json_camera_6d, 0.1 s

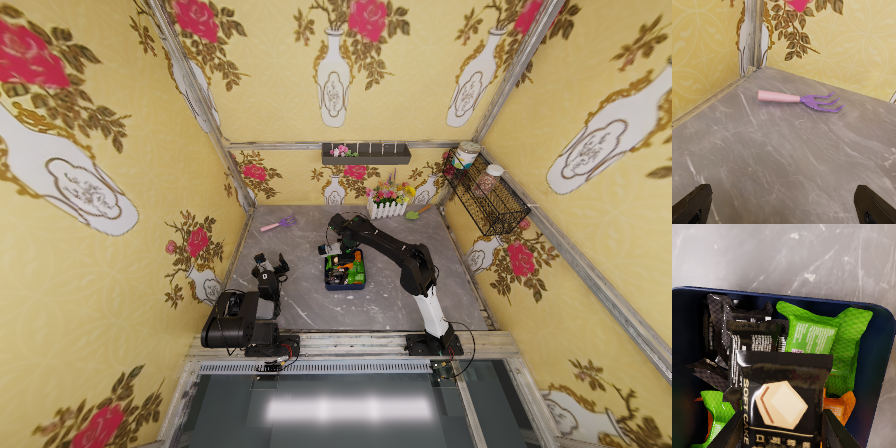R 24 156 879, -20 63 75, -12 -78 62, 45. L -291 158 883, -28 -60 75, 93 -35 7, 94. Camera 882, -1 -64 -77
{"right": {"position": [0.024, 0.156, 0.879], "rotation": [-0.972, -0.035, -0.230, -0.119, -0.776, 0.620], "gripper": 0.045}, "left": {"position": [-0.291, 0.158, 0.883], "rotation": [-0.221, -0.720, -0.658, 0.934, -0.350, 0.068], "gripper": 0.094}}

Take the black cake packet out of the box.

{"right": {"position": [0.028, 0.161, 0.860], "rotation": [-0.972, -0.039, -0.232, -0.115, -0.779, 0.616], "gripper": 0.044}, "left": {"position": [-0.282, 0.157, 0.881], "rotation": [-0.194, -0.751, -0.631, 0.941, -0.324, 0.097], "gripper": 0.094}}
